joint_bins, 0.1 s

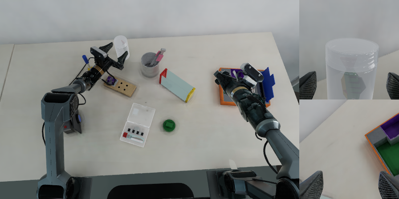R joints 1 78 -39 -22 8 62, 365 -315 182, 76 -6 -64, -45 -77 -46, 68. L joints 1 153 -93 39 -59 -24, 606 123 80, 79 -62 0, -62 -79 1, 87. Camera 10 -5 860, 39 -1 -92, -5 -100 -1

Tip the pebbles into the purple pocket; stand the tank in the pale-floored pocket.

124 129 132 122 117 119 173 128 128 128 128 128 128 225
